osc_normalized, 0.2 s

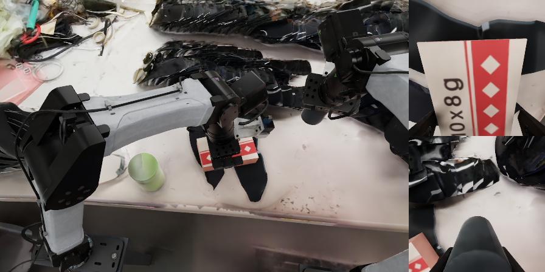R 370 -202 153, 29 -4 -96, -11 -99 1, 52. L 276 1 63, 5 -9 -100, -95 -32 -2, 92. Camera 6 -11 699, 42 9 -90, 14 -99 -3

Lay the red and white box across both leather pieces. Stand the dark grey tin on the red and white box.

[0.006, 0.001, -0.007, -0.005, 0.002, -0.002, 0.03, 0.009, -0.008, 0.057, -0.009, -0.004, -0.002, -0.96]
